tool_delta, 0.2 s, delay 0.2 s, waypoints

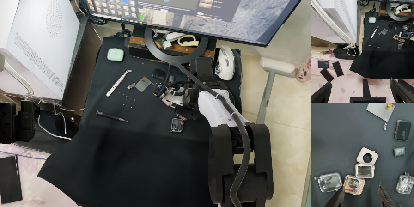R 80 889 263, -26 95 20, 30 -12 95, 49. L -262 512 140, 5 89 46, 100 0 -10, 92. Camera 949, 0 96 28, 100 0 0

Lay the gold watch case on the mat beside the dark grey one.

R505515508494497501513 L500500500500500500500
